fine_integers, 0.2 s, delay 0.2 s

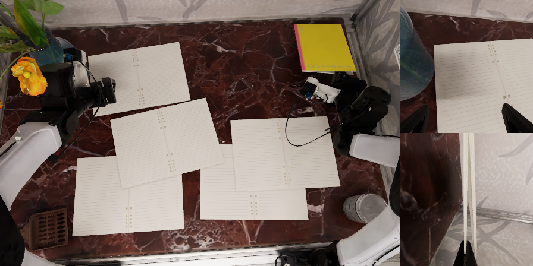R 505 -425 82, 96 -13 -26, 26 -3 96, 2. L 503 259 83, 71 -13 -69, -3 -99 15, 89. Camera 154 8 758, 27 -3 -96, -6 -100 2
50468,-42486,8221,14715,12907,9796,194,50279,25915,8306,27599,431,11538,8860

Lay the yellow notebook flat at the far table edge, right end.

50683,-42888,6942,14741,13009,9801,0,49563,26473,5979,27943,305,11367,8952
